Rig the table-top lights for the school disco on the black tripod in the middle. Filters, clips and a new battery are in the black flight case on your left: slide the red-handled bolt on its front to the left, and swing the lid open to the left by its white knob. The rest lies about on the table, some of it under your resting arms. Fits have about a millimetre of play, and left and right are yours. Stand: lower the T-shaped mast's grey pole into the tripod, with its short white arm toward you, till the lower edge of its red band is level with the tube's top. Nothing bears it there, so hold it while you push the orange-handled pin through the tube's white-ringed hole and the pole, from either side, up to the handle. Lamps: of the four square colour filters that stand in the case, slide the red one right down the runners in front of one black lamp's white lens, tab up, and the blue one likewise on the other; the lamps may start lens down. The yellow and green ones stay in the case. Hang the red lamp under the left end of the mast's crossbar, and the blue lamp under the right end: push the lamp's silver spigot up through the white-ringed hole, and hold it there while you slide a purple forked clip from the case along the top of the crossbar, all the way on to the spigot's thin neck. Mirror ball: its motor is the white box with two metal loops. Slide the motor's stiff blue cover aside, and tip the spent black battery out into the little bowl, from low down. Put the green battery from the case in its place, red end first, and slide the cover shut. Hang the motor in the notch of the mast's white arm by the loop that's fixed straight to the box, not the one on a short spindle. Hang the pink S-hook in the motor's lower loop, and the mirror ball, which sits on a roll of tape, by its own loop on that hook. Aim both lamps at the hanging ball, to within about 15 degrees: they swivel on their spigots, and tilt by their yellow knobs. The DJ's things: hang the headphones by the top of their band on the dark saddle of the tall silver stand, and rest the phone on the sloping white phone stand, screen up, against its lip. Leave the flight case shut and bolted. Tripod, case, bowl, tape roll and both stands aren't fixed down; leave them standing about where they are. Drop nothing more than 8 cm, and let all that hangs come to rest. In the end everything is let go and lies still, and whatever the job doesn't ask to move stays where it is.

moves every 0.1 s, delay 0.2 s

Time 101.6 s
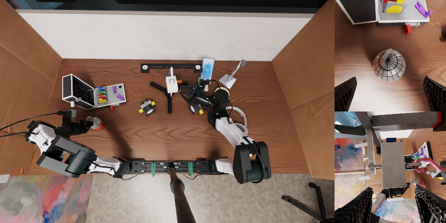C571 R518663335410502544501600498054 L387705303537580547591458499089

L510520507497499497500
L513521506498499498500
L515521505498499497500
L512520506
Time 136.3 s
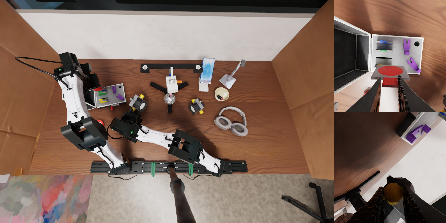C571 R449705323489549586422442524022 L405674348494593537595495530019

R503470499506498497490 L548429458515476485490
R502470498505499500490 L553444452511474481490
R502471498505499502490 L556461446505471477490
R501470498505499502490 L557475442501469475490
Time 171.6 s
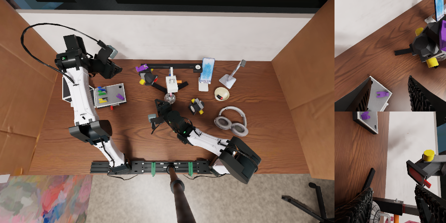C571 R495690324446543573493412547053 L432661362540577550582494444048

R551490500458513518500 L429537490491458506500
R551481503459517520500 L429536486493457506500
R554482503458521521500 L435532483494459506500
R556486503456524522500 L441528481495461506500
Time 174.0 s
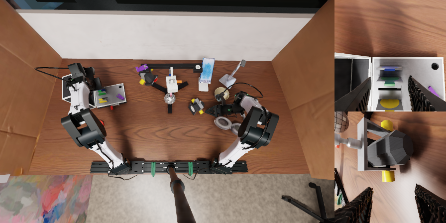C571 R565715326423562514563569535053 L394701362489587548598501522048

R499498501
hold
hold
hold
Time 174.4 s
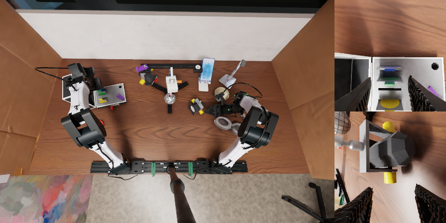C571 R565715326422562514562570535053 L394701362489587548598501522048

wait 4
R501499502
R501499502
hold
hold
hold
R494505500 L499507502
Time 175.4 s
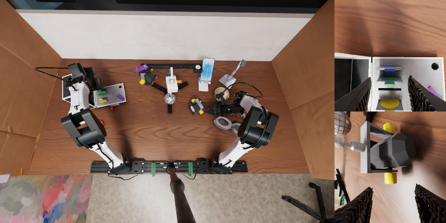C571 R565715326423562514562570535053 L394701362489587548598501522048

R488511499 L498516504
R482515497 L499524504499499499500
R479518491496501502500 L500530502
R481516491496501502500 L500529502
R482515492496501502500 L501525502
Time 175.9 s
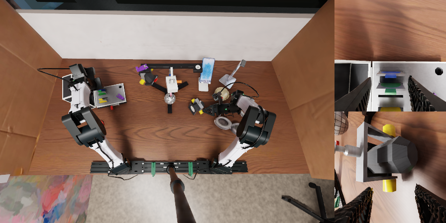C571 R561718327423562514563568538053 L393706364488586549598501522048

R488511492496502502500 L502516500
R493507492496502502500 L502509498
R497505493497502502500 L502504498
R498504493 L502502498
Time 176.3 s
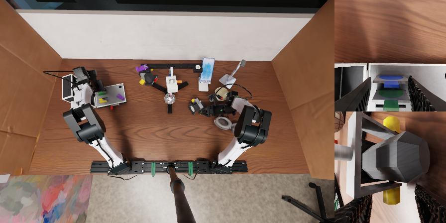C571 R557721327423562514562569536053 L393712365489587548597500523048

R498504493 L503503498
R498504494 L503503498
R499503495 L501502498
R500501498
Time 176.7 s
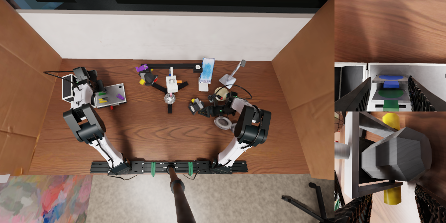C571 R556722326422562513562570535053 L393712365489587548597500523048

hold
hold
hold
R501500500500500500460 L500499500501500500460
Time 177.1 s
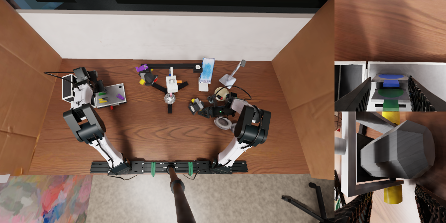C571 R556722325422561513562571535053 L393713364489587548597500523048

R500500500500500500460 L500499500501500500460
R500500500500500500467 L501498500500500500476
R500500500500500500479 L501498500500500500482
R501500500500500500479 L500497500501500500482
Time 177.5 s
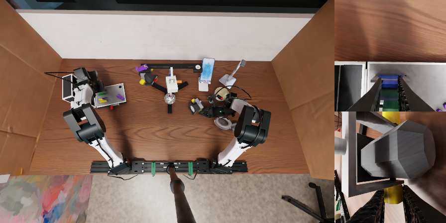C571 R556722325422561513561571534022 L393713364489587548597500523019

R500500500500500500479 L500498500500500500483
L500498500
L500498500
L500498500
L500498500
L500498500
L500498500
L500498500
L500498500
L500498500
L500498500
L500498500
L500498501
L500497501
L500498501
L499497501
L499497501
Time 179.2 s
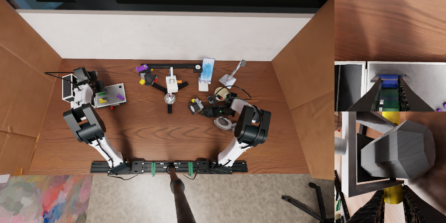C571 R556722325422561513561571535022 L393713364489587548597500523019

L499497501
L500497502
L500498501
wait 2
R501484504502500499490 L499470503504500501490
R502469508504500499490 L497442506507500503490
R501458508505500498490 L497433507508500504490
R501451512508500498490 L498435505508500504490
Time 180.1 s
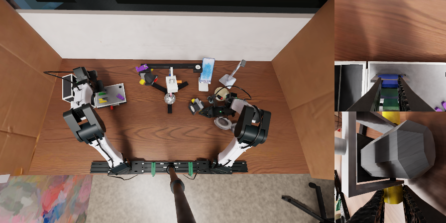C571 R556720324422561511561572532022 L393706364489587547597500523019

R491455502506499499490 L503447510508503504490
R481465490503498500490 L510459512507505503490
R465472479502497499490 L530464510505514503490
R455478469501496498490 L551463506504523504490
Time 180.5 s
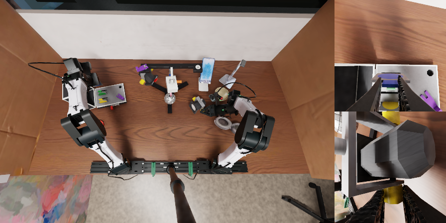C571 R554710323423562513562570535022 L393691366487584552597501523019

R451482465501497497490 L569466489500531503490
R452485465500498496490 L576470472496534502490
R458489468499501496490 L575472460495534501490
R462491473498502497490 L574475455495534501490
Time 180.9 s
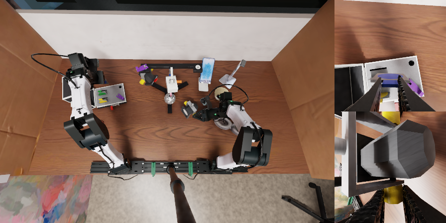C571 R536705310425565509562566543022 L414680359500587549600503494019

R466491479498504497490 L571477453496533500490
R466491483499504498490 L569477452497533499490
R457486489499506500490 L567476451498532498490
R447483493499507501490 L566476450499532498490
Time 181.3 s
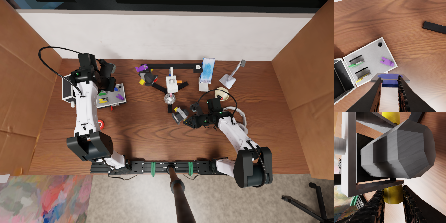C571 R524704303426567509563563545022 L434671343513591541594502466019

R440477502497508503490 L566477448500532497490
R439475510496509504490 L565477447501532496490
R446477514496510504490 L560479449503530495490
R451478516497510504490 L556481452504529494490
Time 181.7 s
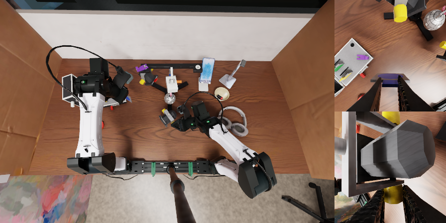C571 R502699301424565509561565545022 L457659322527591532576500435019

R464482509496508504490 L549486458504526495490
R472484505497506504490 L543491464503523495490
R482484506499504504490 L532506478502515496490
R487483509502503503490 L522519488501509496490
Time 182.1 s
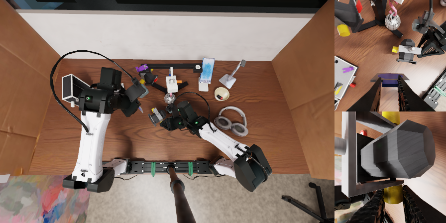C571 R492698300423563508561570537022 L472652308538588530557503418019

R490484511504502503490 L514530499499505497490
R491483511505502503490 L510536503496503498490
R491483511505501502490 L508528503495502498490
R492484511505501502490 L507517500496502498490
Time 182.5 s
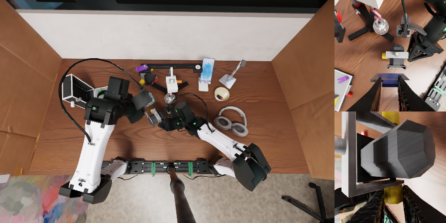C571 R491698300423563508562571534022 L475659307540587529553504415019

R493486509505501502490 L507509501498502497490
R497494504503501501490 L507507501498502497490
R499497502 L507507501498502497490
R499498502 L507507501498502497490
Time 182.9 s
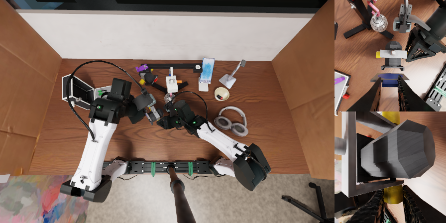C571 R490695302422562511561571537022 L475661307540587528553503415019

R499498501 L506506501
R499497501 L504504500
R500498500 L503503501
R500498500 L501503501
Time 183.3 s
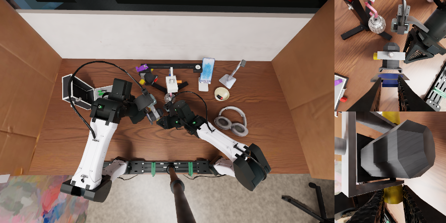C571 R490695302422561512561570537022 L476662307542587527552501415019

L500502501
L500502501
hold
hold
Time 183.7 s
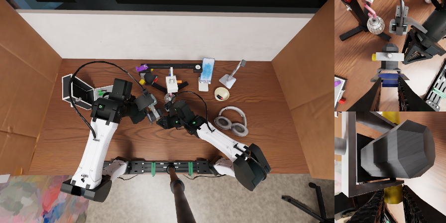C571 R490694302422561512561570537022 L476662307543587526552500414019

hold
hold
L499507501501501501490
L498514501502502502490
L497518500
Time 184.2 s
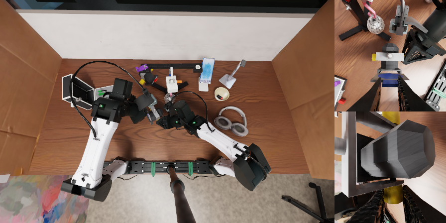C571 R490694303422561512561570537022 L477663307543587526552500414019

L497516499
L497507498
L497500497
L497496498503500500490
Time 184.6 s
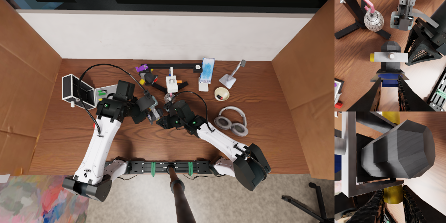C571 R490694303422561512561570537022 L477670308542588524551499414019

L497496498
L497495498
L497495499503500501490
L497495499
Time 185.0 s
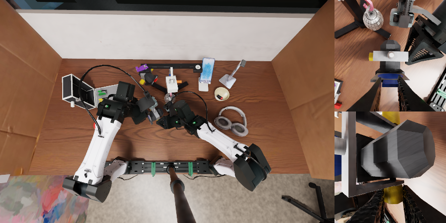C571 R490694303422561512561570537022 L477670307542587524550499414019

L498497500
L498499501
hold
hold
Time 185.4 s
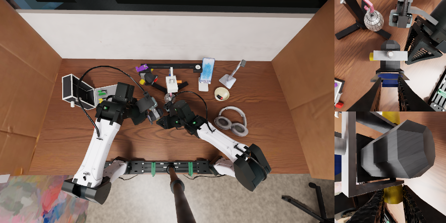C571 R490694303422561512561570537022 L476669307542587526550501414019

hold
hold
hold
hold
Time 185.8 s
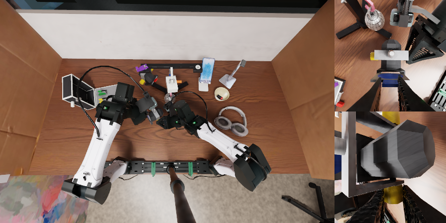C571 R490694302422561512561570537022 L476669307541587526550502414019

L502489501500501499490
L504480502
L504478501
L504484499500502499490
L503494498
L504497500
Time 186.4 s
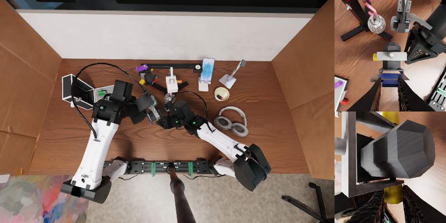C571 R490694302422561512561570537022 L476663307542587527550503414019

L504499501
L504500501
L504500501
L504500501
L504500500
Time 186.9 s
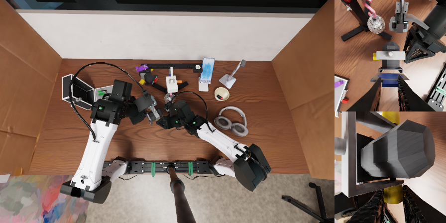C571 R490694302422561512561570537022 L476662307542587527550503413019

L503499500
L502499500
hold
hold
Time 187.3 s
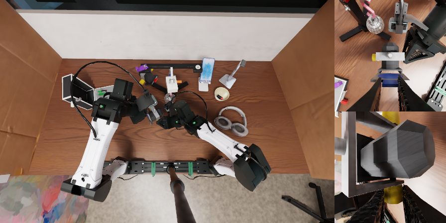C571 R490694302422561512561570537022 L477662307542587526549502413019

hold
hold
L498509499500499500490
L495517497
L495521499500498500490
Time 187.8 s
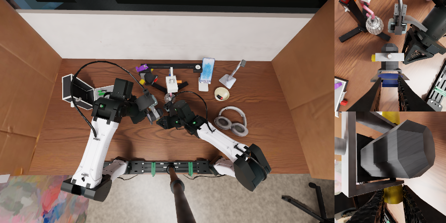C571 R490694302422561512561570537022 L477662307543587525549502413019

L496518499
L497510500
L496506498
L496503498
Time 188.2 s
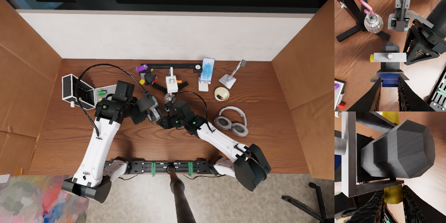C571 R490694302422561512561570537022 L477668307543587525548501413019

L496503498
L496503498
L496503498
L497502499
L498502499
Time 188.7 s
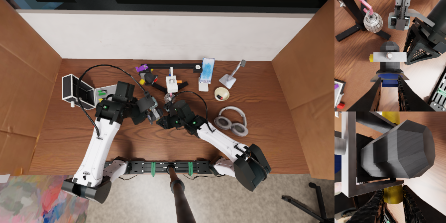C571 R490694302422561512561570537022 L477668307543587525549501413019

L499502500
hold
hold
hold
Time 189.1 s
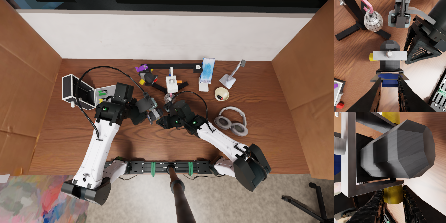C571 R490694302422561512561570537022 L476668307543587526549502413019

hold
L499503500
L499505501
L500507500
L501508500
L501506499
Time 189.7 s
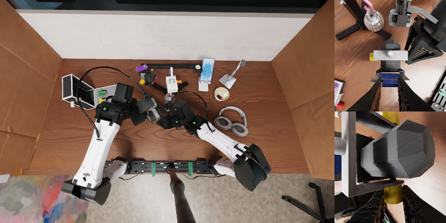C571 R490694302422561512561570537022 L476670307543587526549502413019

L501506499
L501507499
L501506499
L501507499
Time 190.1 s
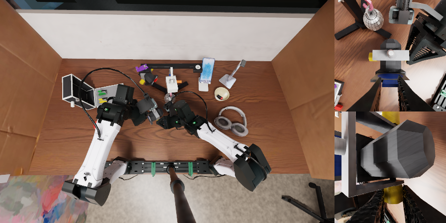C571 R490694302422561512561570537022 L476673307543587526549502413019

L501507499
L501507499
L501507499
L501507499
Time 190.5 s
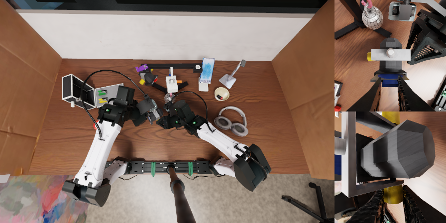C571 R490694302422561512561570537022 L476675307543586526549502413019

L501506499
L501507499
L501508499
L501507499
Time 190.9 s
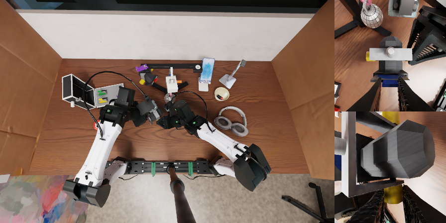C571 R490694302422561512561570537022 L476677307543586526549502413019

L501507499
L501507499
L501506499
L501507499
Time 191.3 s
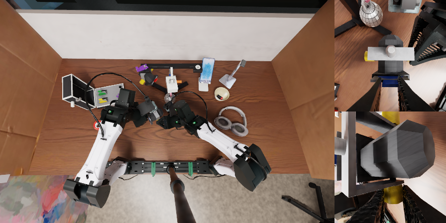C571 R490694302422561512561570537022 L476680307543586526549502413019

L501508499
L500507499
L500507499
L501507500
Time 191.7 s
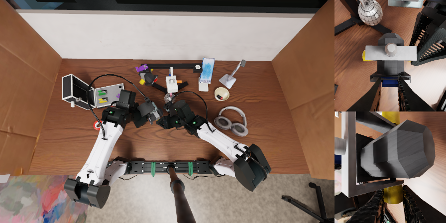C571 R490694302422561512561570537022 L476682307543586526550502413019

L501507499
L500504499
hold
hold
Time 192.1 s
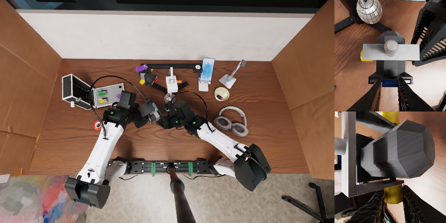C571 R490694302422561512561570537022 L476684307543586526550502413019

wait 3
L500501500500500501514
L500501500500500501514
L500501500500500501512
hold
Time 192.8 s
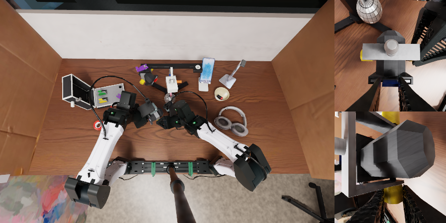C571 R490694302422561512561570537022 L476684307542587526550502413031

hold
hold
hold
hold
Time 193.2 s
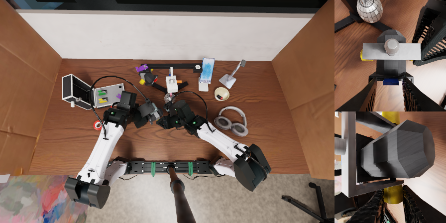C571 R490694302422561512561570537022 L476684307542587526550502413032

L494484498503499497500
L488469496507498495500
L479471502509488497500
L474478512511480499500
L472500528506467503500
L470522537500456506500
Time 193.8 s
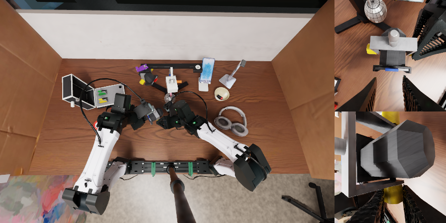C571 R490694302422561512561570537022 L471677308540582541560510421032

R519502495498501499490 L466535541497445506500
R538504491496503499490 L462538542498439505500
R555503489495505499490 L459535539502435504500
R560503492495507499490 L457532536507434503500
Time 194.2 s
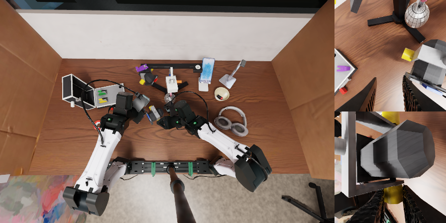C571 R497694301423562513562571534022 L464685322513582556590514459032

R552501497496507500490 L456529531513435502500
R544500501497506501490 L456527527517435502500
R538496512498506501490 L456525522522437502500
R536493521499507502490 L456523519527439503500
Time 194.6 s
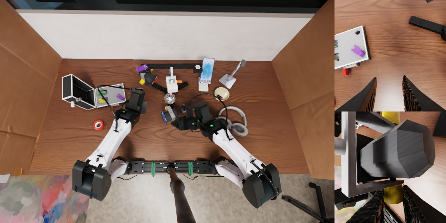C571 R515692302425563520566571523022 L455695334476575562597516519032

R539488536501509502490 L452523514529444506500
R543482550503510502490 L450524511529449507500
R546486562504509501490 L453525508521462508500
R546492567504507501490 L457525507514474509500
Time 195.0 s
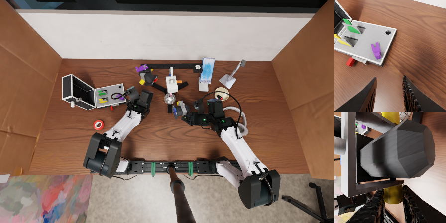C571 R531689314429563531569571513022 L445705341443558558574505568032

R539501567503503501490 L465516507509485507500
R532507565503499501490 L475511506504492505500
R513513556503494501490 L484506503500496504500
R499516549503490500490 L488506500497497504500
